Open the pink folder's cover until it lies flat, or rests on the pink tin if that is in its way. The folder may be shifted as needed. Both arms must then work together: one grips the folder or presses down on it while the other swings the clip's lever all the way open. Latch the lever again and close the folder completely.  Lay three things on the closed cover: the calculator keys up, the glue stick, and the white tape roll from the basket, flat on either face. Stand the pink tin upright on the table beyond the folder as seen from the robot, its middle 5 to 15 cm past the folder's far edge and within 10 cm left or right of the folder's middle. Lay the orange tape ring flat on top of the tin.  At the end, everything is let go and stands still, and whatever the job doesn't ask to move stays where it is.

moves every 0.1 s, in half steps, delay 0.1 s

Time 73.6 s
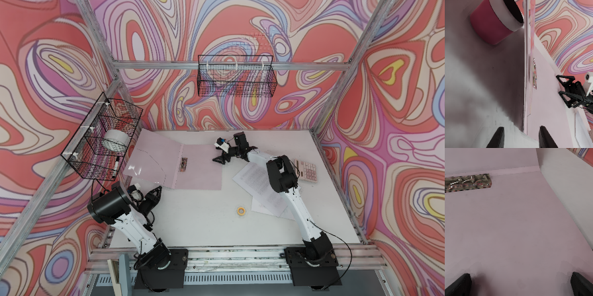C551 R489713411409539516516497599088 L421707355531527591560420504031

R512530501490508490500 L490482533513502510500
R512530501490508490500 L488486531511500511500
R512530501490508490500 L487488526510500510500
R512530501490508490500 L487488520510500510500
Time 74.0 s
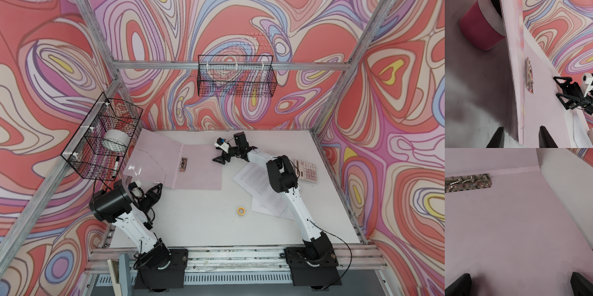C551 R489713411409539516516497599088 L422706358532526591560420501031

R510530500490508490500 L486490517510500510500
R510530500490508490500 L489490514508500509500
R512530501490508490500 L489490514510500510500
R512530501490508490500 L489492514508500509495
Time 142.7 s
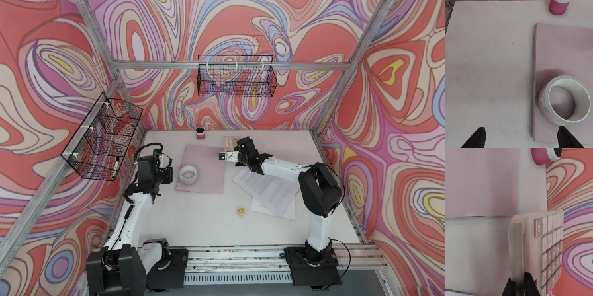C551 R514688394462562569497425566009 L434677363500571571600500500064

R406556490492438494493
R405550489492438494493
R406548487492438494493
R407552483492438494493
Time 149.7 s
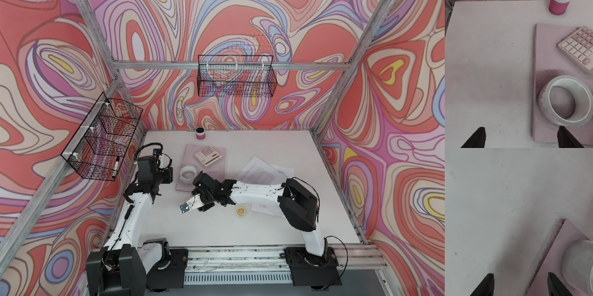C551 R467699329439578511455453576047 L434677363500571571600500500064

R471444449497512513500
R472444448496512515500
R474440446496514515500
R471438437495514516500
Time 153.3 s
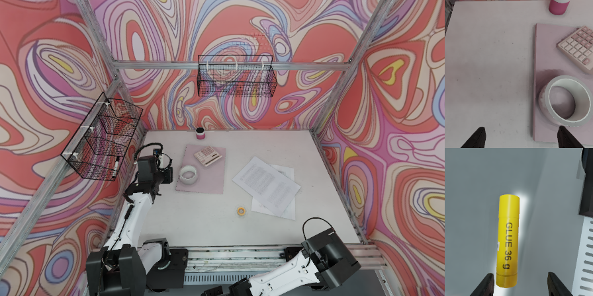C551 R484705236445582485470497595047 L434677363500571571600500500064

R484468485495508519500
R485470483495508519500
R486470482495508519500
R485472486495506519500
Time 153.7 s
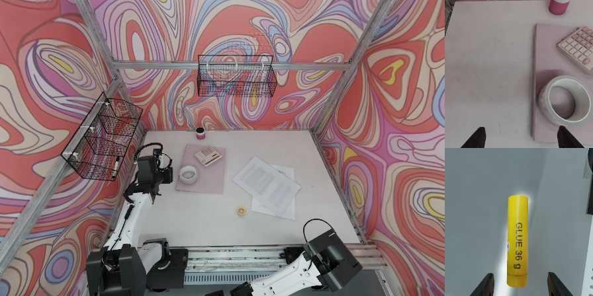C551 R485705234444581484471499596047 L434677363500571571600500500064

R482472494496506518500
R480470500496506518500
R478470498496506518500
R478470498496506518500
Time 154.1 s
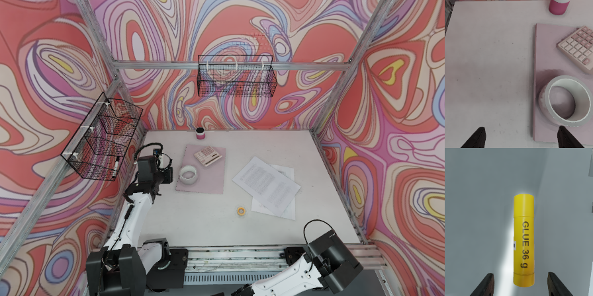C551 R485705232444581484472500596047 L434677363500571571600500500064

R478470498499506517500
R481472498498504516500
R486474499497502513500
R490478497498502509500
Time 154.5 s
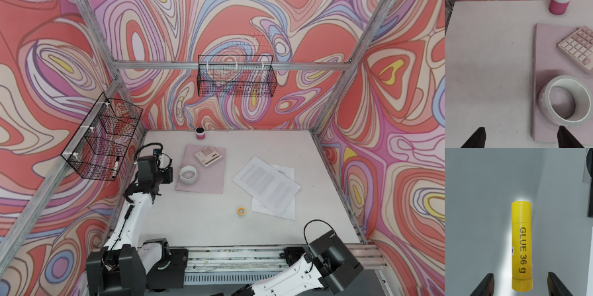C551 R484704233440579485474499596047 L434677363500571571600500500064

R494484498498500506500
R497492498
hold
hold
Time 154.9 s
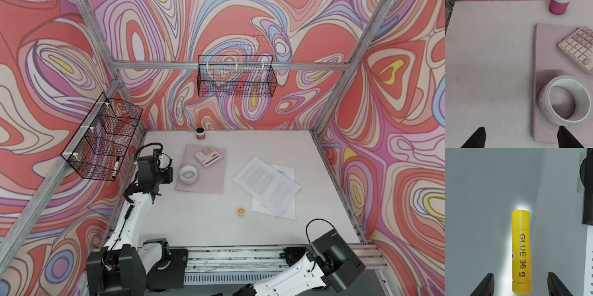C551 R482702232437576484474499597047 L434677363500571571600500500064

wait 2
R488522499
R478540496
R469552494
R472560493
R474554495
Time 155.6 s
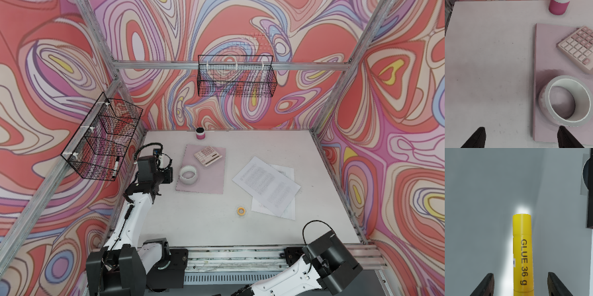C551 R481705232437576484474499597047 L434677363500571571600500500064

R472538493
R469530494
R475526496
R480528497
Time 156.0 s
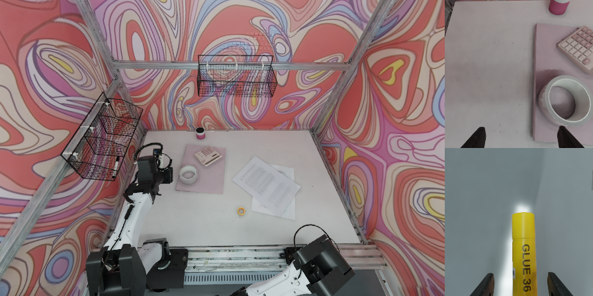C551 R479710231437576485474498597047 L434677363500571571600500500064

R480528497
R480532497
R481536498
R481534498
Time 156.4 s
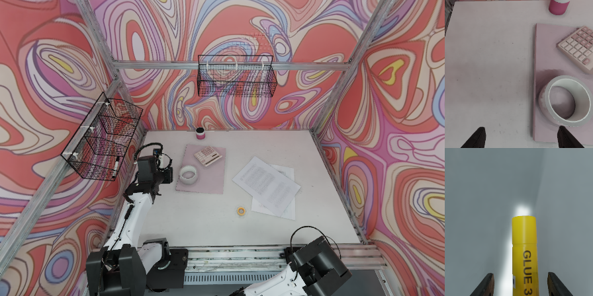C551 R478712231437576484474499597047 L434677363500571571600500500064

R483528499
R484522500
R486518499501498498495
R487518500500496497495
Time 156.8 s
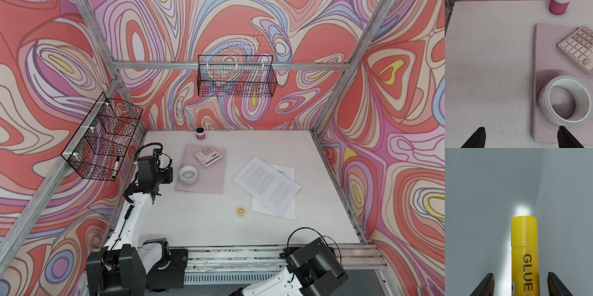C551 R478713231437576484474498597047 L434677363500571571600500500064

R487520500500498497492
R488520499500498497492
R493518499500498497492
R497512500500498497492
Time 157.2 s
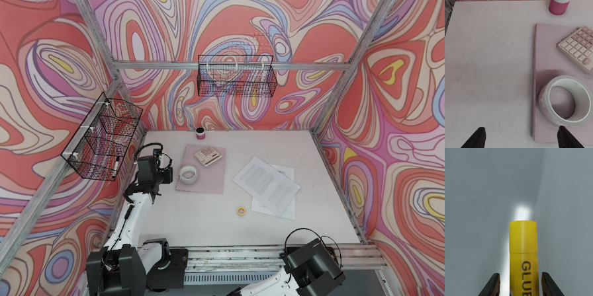C551 R476715231437576484474499597036 L434677363500571571600500500064

R498502499500498500492
R496498499500500500492
R498500499500500500492
R500502500500500500492
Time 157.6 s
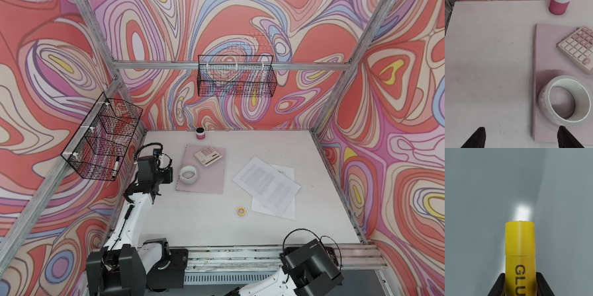C551 R476715231438576484473499596025 L434677363500571571600500500064

R504504501501500498492
R504502501500500500495
R503502500500500500495
R503502500500500500506
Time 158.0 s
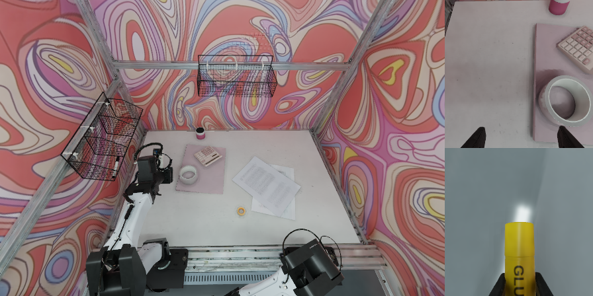C551 R476715230438576483473499596024 L434677363500571571600500500064

R503502500
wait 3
R503502502
R503504502
R503502502
R504502501
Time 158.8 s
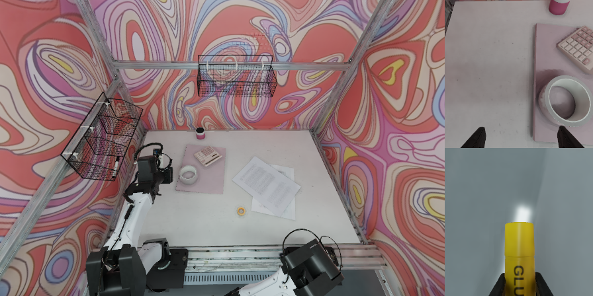C551 R475715230437576483473499596024 L434677363500571571600500500064

R504504501
R504504501
R503504502
R505504504
R503458505
R505412507
R499394537501502498500
R479376562499504504500
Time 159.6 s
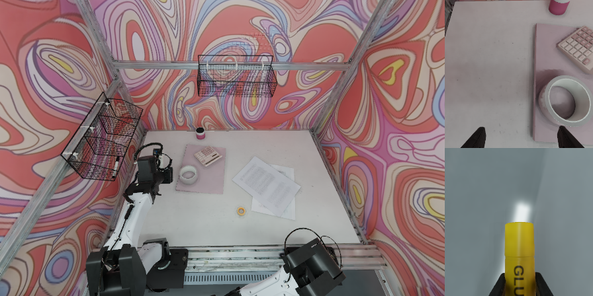C551 R478714232440578484473498596024 L434677363500571571600500500064

R465390584498506509500
R465418590498506509500
R471440582498502506500
R479448550498498506500
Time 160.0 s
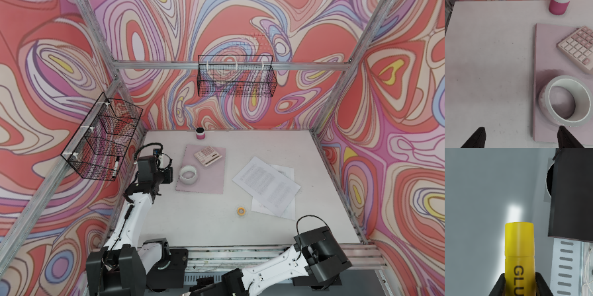C551 R474703246439578488479498598024 L434677363500571571600500500064

R477442548498496509500
R472434555499498512500
R467428568497498513500
R466428557496500515500
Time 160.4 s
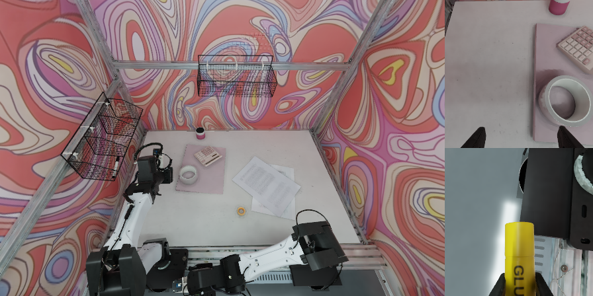C551 R473704256441580489480498598024 L434677363500571571600500500064

R464426558496500515500
R466424557498498516500
R463422567498498516500
R467426555499498514500
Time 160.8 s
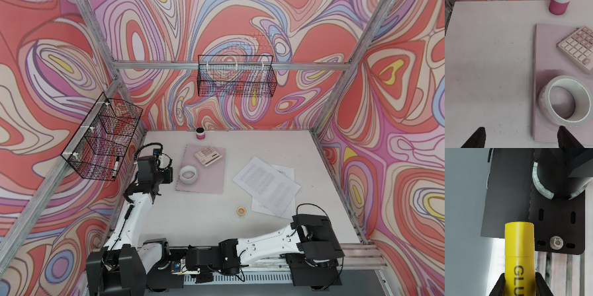C551 R470701268440579491483498598024 L434677363500571571600500500064

R469428559499500514500
R472434559497498513500
R473436570499498512500
R475440554499498512500
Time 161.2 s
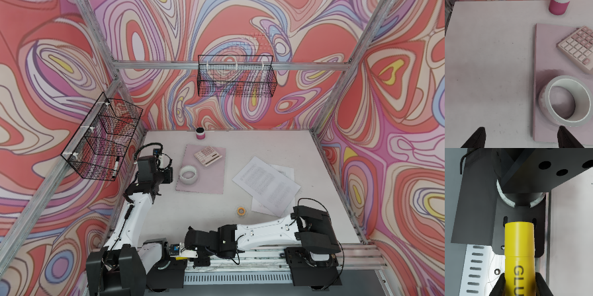C551 R468698279438578492485498599024 L434677363500571571600500500064

R477446558499498512500
R483454560500498510500
R482456572500498510500
R481458556500498510500
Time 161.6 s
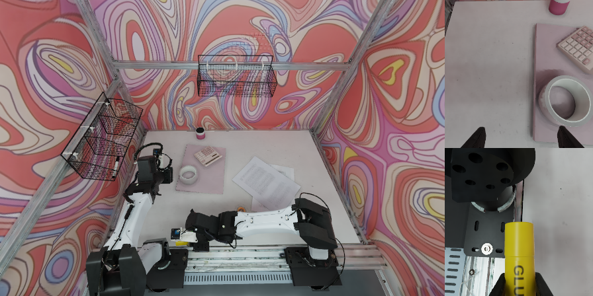C551 R467695290436577493487498599024 L434677363500571571600500500064

R484464559499498507500
R489472560498498506500
R492476572498498506500
R491478557
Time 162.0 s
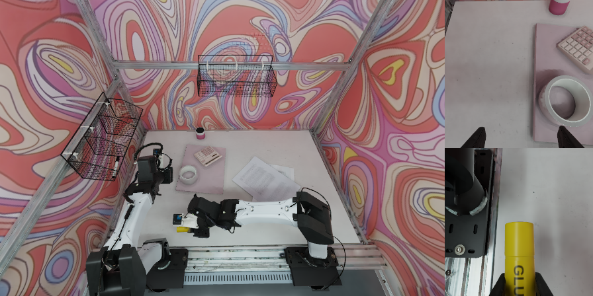C551 R467692301435576495490498599024 L434677363500571571600500500064

R494480559
R496480560499498507500
R497478572499498507500
R496478558499498507500
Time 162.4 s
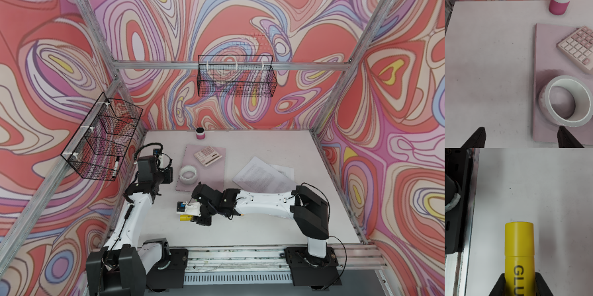C551 R468693312435576496492498600024 L434677363500571571600500500064

R499480560499498507500
R503482561499496507500
R506484571499498507500
R503482558499498507500
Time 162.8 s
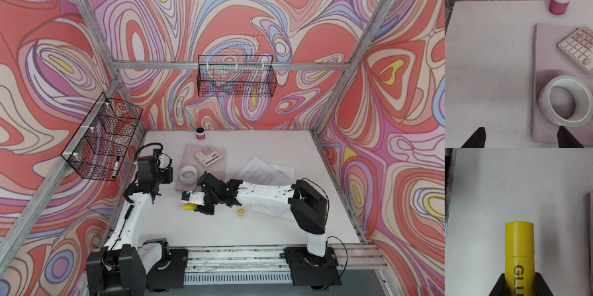C551 R471693324434575498495498600024 L434677363500571571600500500064

R505482562499498507500
R505484562499496507500
R507486572499496507500
R506486558499498507500
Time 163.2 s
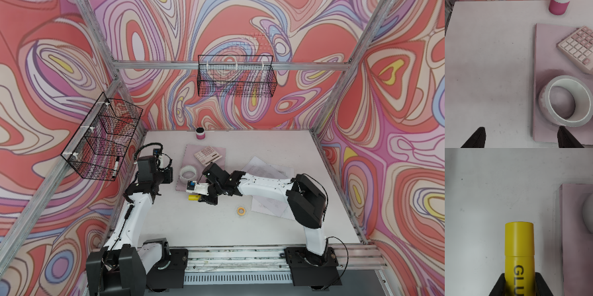C551 R474694335433575500497498600024 L434677363500571571600500500064

R509486560498498506500
R507484562499496507500
R509484573499496507500
R508486557498496506500
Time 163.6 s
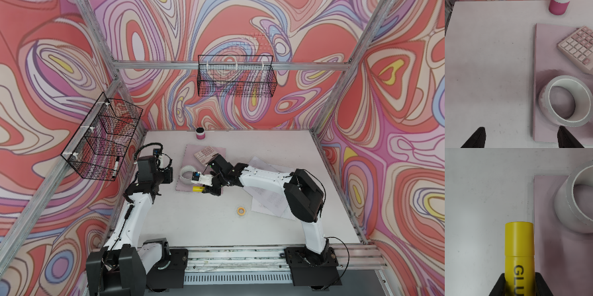C551 R478695346433574502500498600024 L434677363500571571600500500064

R512488560498498506500
R510488561498496506500
R510488571499498507500
R506488553498496506500
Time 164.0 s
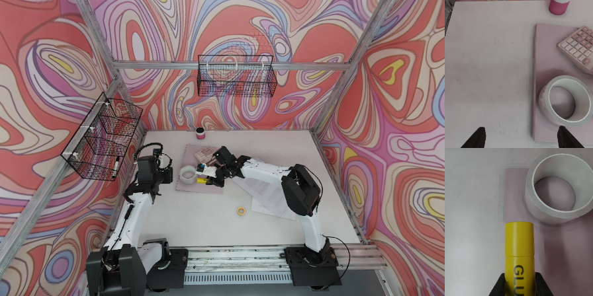C551 R481697357433574503502497600024 L434677363500571571600500500064

R510500551498498506500
R509512547498496506500
R500530533498494506500
R494538518498494506500
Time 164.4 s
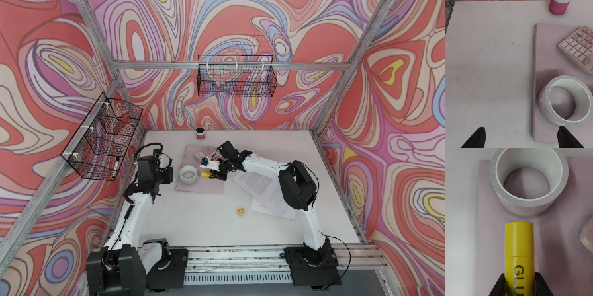C551 R485700367433574504504498600024 L434677363500571571600500500064

R488524509499494507500
R485518503501494508500
R486518499501494508500
R488526499499496507500
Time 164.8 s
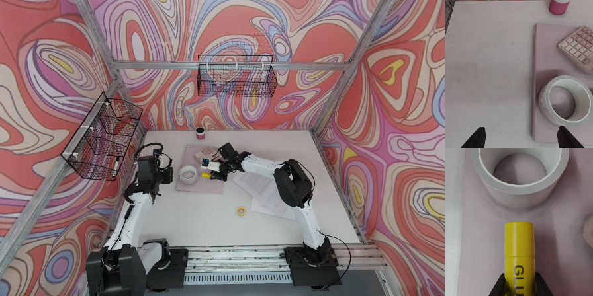C551 R485706369432574504504497600024 L434677363500571571600500500064

R490526497498496506500
R490516497496496505500
R490510497498496506500
R490510497498496506500
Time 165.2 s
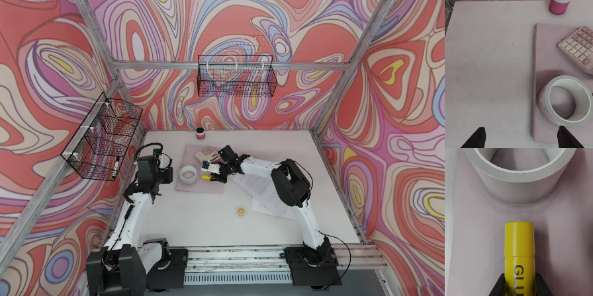C551 R485710369432574504503497600024 L434677363500571571600500500064

R490508497498496506500
R491514495496496505500
R492516494496496505500
R492514494496496505500
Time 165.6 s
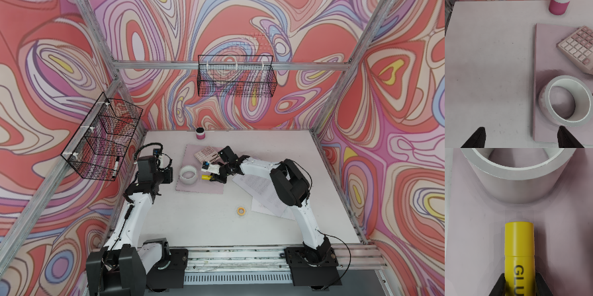C551 R484712369432573505503497600024 L434677363500571571600500500064

R492508494496496505500
R495506493495496503500
R496508492496496502532
R496508492496496502532
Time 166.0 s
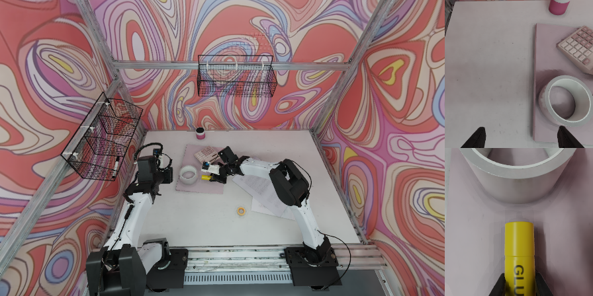C551 R484712369431572505503496600031 L434677363500571571600500500064

R495506493496496502519
R498504496
hold
hold
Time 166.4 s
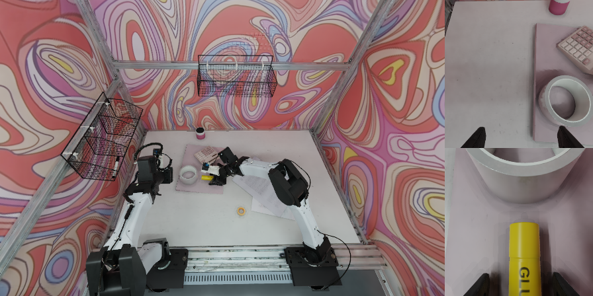C551 R484713368430572502502498600055 L434677363500571571600500500064

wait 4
R510484500
R520470500
R530456501
R538444497
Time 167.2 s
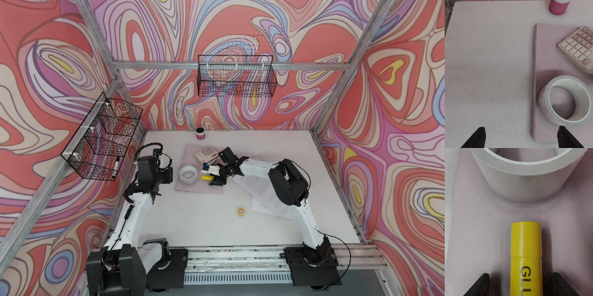C551 R484713368430572501501499600055 L434677363500571571600500500064

R549420495501504498500
R553398494503504502500
R550390491505504504500
R556408490505512504500 L527504488500510500500
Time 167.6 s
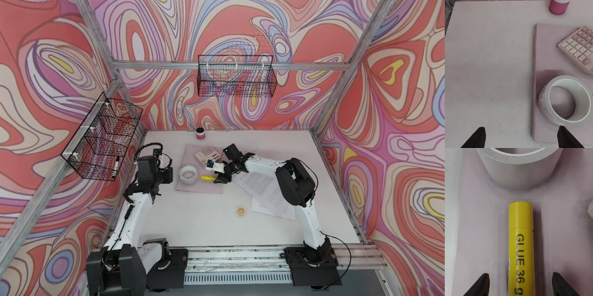C551 R492704369431573503503499600055 L434677363500571571600500500064

R562434485503518502500 L556510478500518500500
R568454482500524503500 L578514465500526500500
R551460494503524502500 L567518466498522499500
R549454505508528503500 L562520463497520500500
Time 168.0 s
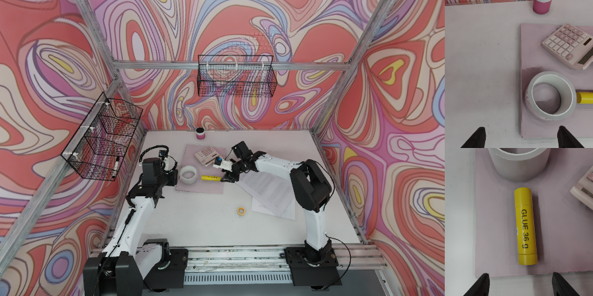C551 R500700366432573505509502600055 L443677361506569572600501491064

R553450511511532506500 L566526461496522499500
R565450508511536506500 L581530455494526501500
R554452512512532504500 L560526463494520501500
R552452515512532504500 L557528463494518501500
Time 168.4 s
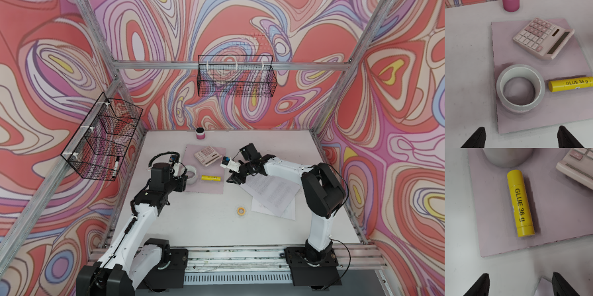C551 R509697364433573513521502598055 L455679356517569571597501476064

R554456512512534504500 L559530460494520501500
R566460506510538503500 L574534454494524501500
R555458510510532503500 L558526464496518502500
R553454514512534504500 L555526469497516500500
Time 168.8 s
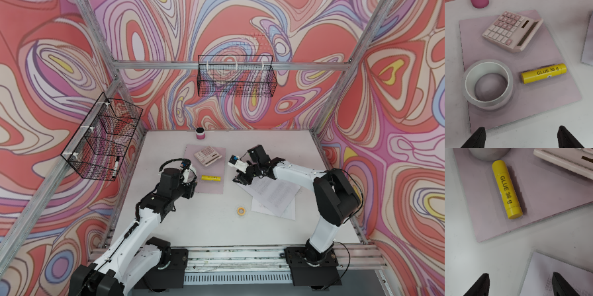C551 R517695364436573522534502594055 L467682351527570567593500463064

R559458513512534504500 L557526469499518502500
R569462506510538503500 L571532464500522500500
R557462509510532503500 L554526474500516500500
R555460510512534504500 L554526476500516500500
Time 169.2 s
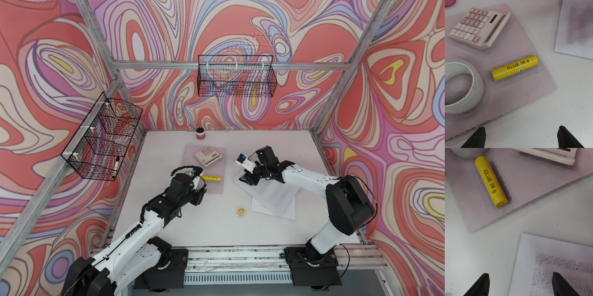C551 R526692364439573532547501588055 L478685345535571562587500451064

R561464507510536503500 L559528477500518500500
R573466504510538503500 L572534470500524500500
R559466508510532503500 L555530475500518500500
R561466507510534503500 L554530476501516498500
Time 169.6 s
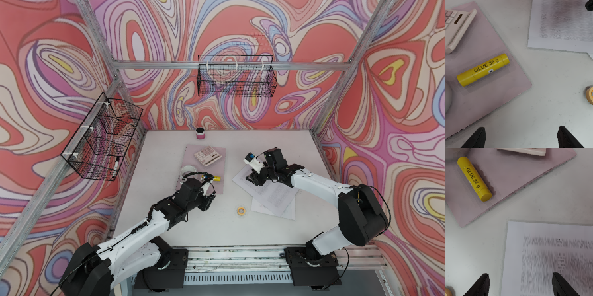C551 R534689364444572541559500581055 L489689340542571556580500440064

R563470504509534502500 L560530476504518498500
R574470500507538501500 L572536470501522498500
R562470503509534502500 L556530478501518498500
R563474501507534501500 L559526480502518497500
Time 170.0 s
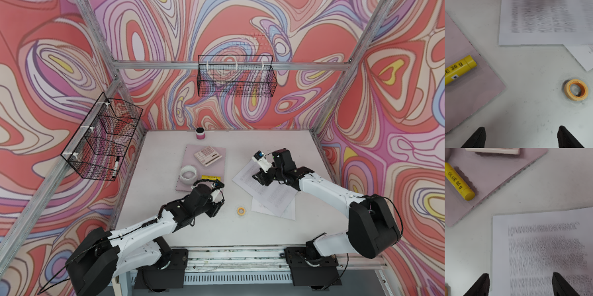C551 R543685364449570549569499572055 L499694335548572550572500430064

R568480497506534499500 L563526478504520495500
R578478495506538499500 L576534468502526497500
R565478495506534499500 L558528474502520497500
R565478495506534499500 L561524474504520495500
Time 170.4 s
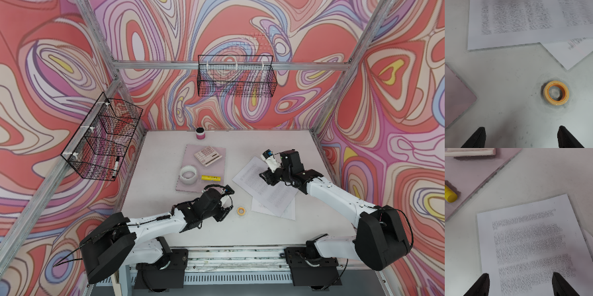C551 R552683364456570557578499562055 L509699332553572544564500423064

R568482495506534499500 L567520473505524494500
R573484494504536498500 L572524470504526495500
R566482493506532499500 L567518473504524495500
R559482493506530499500 L551498487505516494500
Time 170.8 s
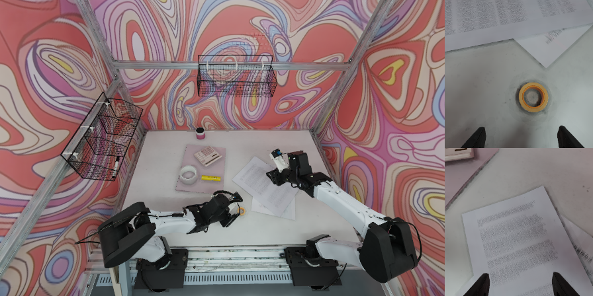C551 R560680363464569562586499551056 L518706327557574537555500416064

R555486492506528499500 L537482498507510491500
R551488494504526498500 L524478501506506492500
R545488495504524498500 L517484501505506494500
R539490495504522498500 L514488498504506495500
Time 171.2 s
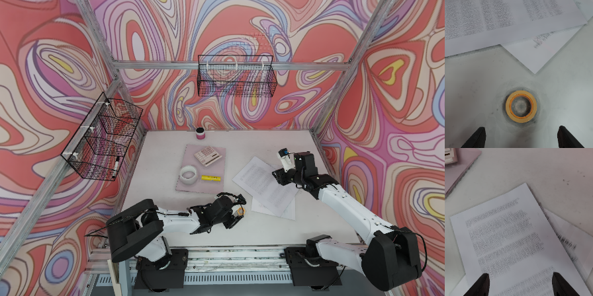C551 R566679362470569565591499542056 L521706326559572536552500415064

R537488496506520499500 L514488498502506497500
R535486497507518501500 L511490499
R535486497506518499500 L508494499
R534488496506518499500 L502500497
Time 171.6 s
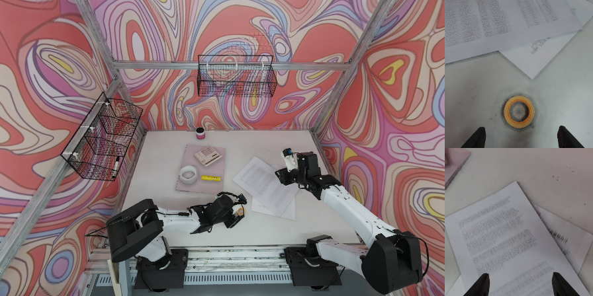C551 R570678362474570567593500537056 L523705326561571536550500414064

R525490497507514498500
R520488498507512498500
R517490498507510498500
R515490497507510498500
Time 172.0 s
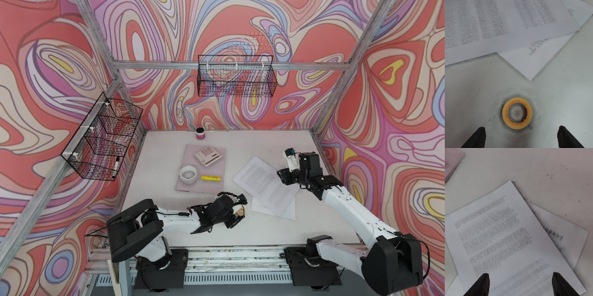C551 R572678362475570567594500535056 L523705326562570535550500413064

R516490500507510498500
R516490500508510499500
R513490500507508498500
R509494502506504499500
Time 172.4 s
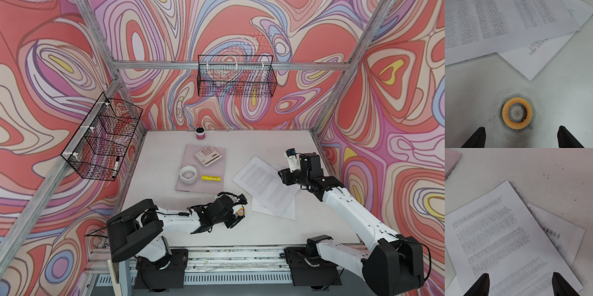C551 R573678361478569568595499532056 L523705326562570535550500413064

R503494505
R501496506
R499496504
R498498503
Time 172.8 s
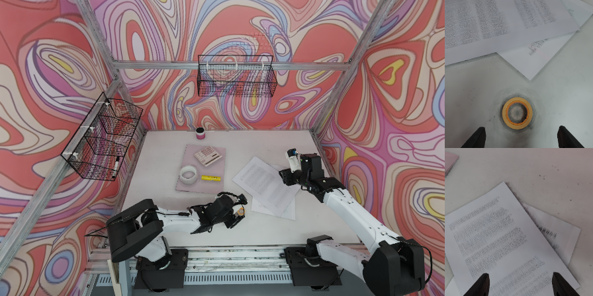C551 R574677361479568570595498531056 L523705326562570535550500413064

hold
hold
hold
hold
